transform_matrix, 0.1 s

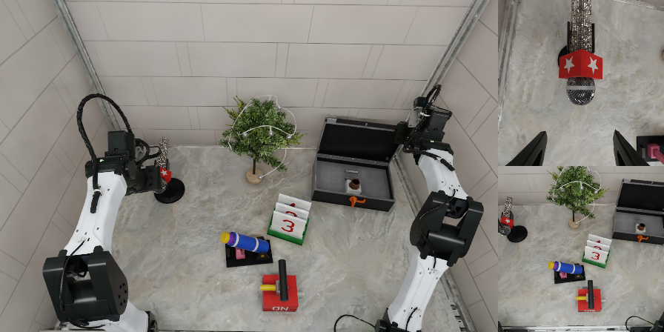R 610 -473 254, 88 -14 -45, 16 99 1, 31. L 386 341 226, 51 -3 -86, 12 -99 10, 66. Camera -129 54 922, 65 -1 -76, 0 -100 1
right matrix: -0.448 0.160 0.879 0.610 0.078 0.987 -0.140 -0.473 -0.891 0.006 -0.455 0.254; gripper: 0.031
left matrix: 0.855 0.117 0.506 0.386 0.151 -0.988 -0.026 0.341 0.496 0.099 -0.862 0.226; gripper: 0.066

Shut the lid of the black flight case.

right matrix: -0.358 0.169 0.918 0.589 0.065 0.986 -0.156 -0.471 -0.931 0.003 -0.364 0.267; gripper: 0.027
left matrix: 0.856 0.119 0.504 0.386 0.152 -0.988 -0.025 0.341 0.495 0.098 -0.863 0.226; gripper: 0.067
